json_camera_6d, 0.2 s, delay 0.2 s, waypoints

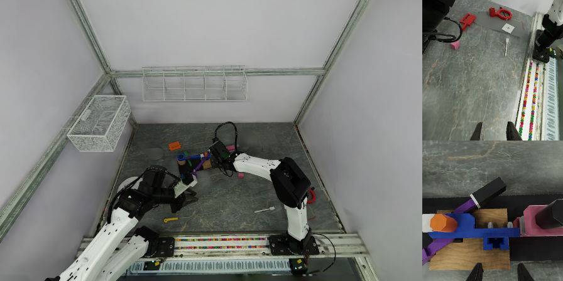R 36 102 942, -17 2 99, 97 -20 17, 33. L -67 220 665, 81 21 55, 34 60 -72, 23. Camera 871, 1 -64 -77
{"right": {"position": [0.036, 0.102, 0.942], "rotation": [-0.201, -0.979, -0.011, 0.965, -0.200, 0.167], "gripper": 0.033}, "left": {"position": [-0.067, 0.220, 0.665], "rotation": [0.483, -0.770, -0.417, 0.340, 0.604, -0.721], "gripper": 0.023}}

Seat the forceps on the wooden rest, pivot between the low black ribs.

{"right": {"position": [0.036, 0.098, 0.937], "rotation": [-0.198, -0.980, -0.022, 0.964, -0.199, 0.178], "gripper": 0.033}, "left": {"position": [-0.067, 0.220, 0.666], "rotation": [0.482, -0.766, -0.426, 0.328, 0.609, -0.722], "gripper": 0.022}}
